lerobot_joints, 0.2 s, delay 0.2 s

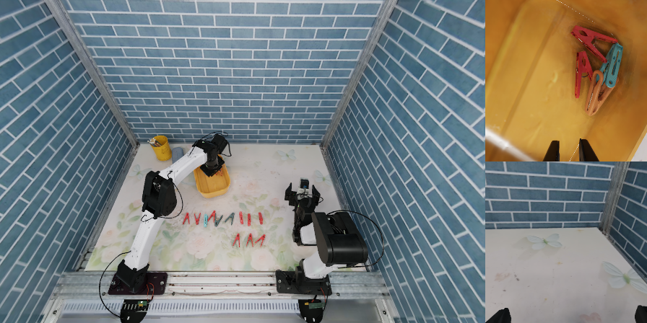R joints 1 89 10 71 13 -4, 359 -341 128, 97 -22 -13, -20 -97 11, 92. L joints -30 140 131 -66 -11 -75, 476 66 85, 31 4 -95, 69 -70 20, 16. Camera -127 -67 879, 64 -1 -77, 0 -100 1
{"right_j1.pos": 1.0, "right_j2.pos": 88.7, "right_j3.pos": 10.0, "right_j4.pos": 71.2, "right_j5.pos": 12.9, "right_j6.pos": -4.3, "right_grip.pos": 100, "left_j1.pos": -30.0, "left_j2.pos": 139.8, "left_j3.pos": 130.6, "left_j4.pos": -66.0, "left_j5.pos": -10.8, "left_j6.pos": -75.1, "left_grip.pos": 18}

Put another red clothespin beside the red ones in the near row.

{"right_j1.pos": 1.0, "right_j2.pos": 88.7, "right_j3.pos": 10.0, "right_j4.pos": 71.2, "right_j5.pos": 12.9, "right_j6.pos": -4.3, "right_grip.pos": 100, "left_j1.pos": -29.8, "left_j2.pos": 139.6, "left_j3.pos": 130.0, "left_j4.pos": -63.5, "left_j5.pos": -9.9, "left_j6.pos": -74.9, "left_grip.pos": 19}
